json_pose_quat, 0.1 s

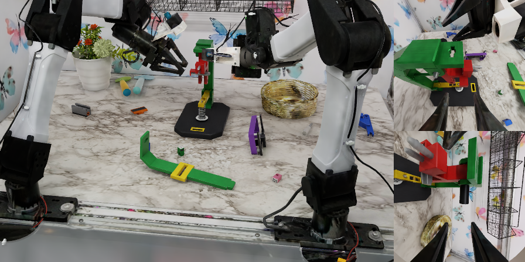R 428 -101 204, 87 34 -36, 38 0 92, 40. L 423 46 176, -3 -86 -51, -100 6 -5, 39. Camera -722 -154 617, 87 12 -48, 14 -99 0
{"right": {"position": [0.428, -0.101, 0.204], "rotation": [0.285, 0.511, 0.647, 0.489], "gripper": 0.040}, "left": {"position": [0.423, 0.046, 0.176], "rotation": [0.346, 0.584, -0.642, 0.356], "gripper": 0.039}}

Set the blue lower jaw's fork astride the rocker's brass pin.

{"right": {"position": [0.425, -0.135, 0.194], "rotation": [0.261, 0.548, 0.665, 0.435]}, "left": {"position": [0.417, 0.046, 0.180], "rotation": [0.357, 0.580, -0.640, 0.356], "gripper": 0.040}}
